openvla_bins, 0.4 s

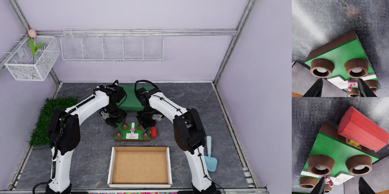R -16 170 904, -23 74 63, 49 65 -58, 48. L -139 161 905, 19 73 65, 52 -64 57, 51. Camera 864, 0 -65 -76

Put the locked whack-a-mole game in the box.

128 128 128 128 128 128 137 128 127 128 128 128 128 144
